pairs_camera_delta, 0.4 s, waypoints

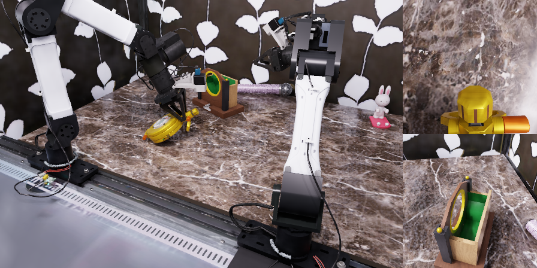R 183 -226 1100, -76 2 65, 59 -39 71, 32. L -54 -55 1023, 47 80 37, -13 48 -87, 21. Camera 527, -1 -88 -48

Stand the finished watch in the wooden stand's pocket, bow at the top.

R: rotation rx=+0.1 ry=-0.4 rz=-0.4 grip=-1 | L: position x=-19 y=-47 z=-22 rotation rx=-2.8 ry=+1.2 rz=-16.8 grip=-14
